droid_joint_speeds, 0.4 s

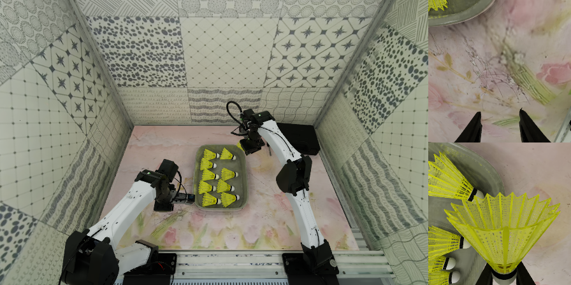R joints 23 143 149 -90 -1 1, 456 -113 116, 7 4 -100, 37 -93 -1, 24. L joints -18 69 51 -65 -3 72, 200 248 108, 11 0 -99, -99 1 -11, 41. Camera -106 62 878, 63 0 -77, 0 -100 0

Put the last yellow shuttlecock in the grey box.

[0.03, -0.01, -0.04, 0.06, -0.14, -0.67, 0.79, 0.00, 0.00, 0.00, 0.00, 0.00, 0.00, 0.55]
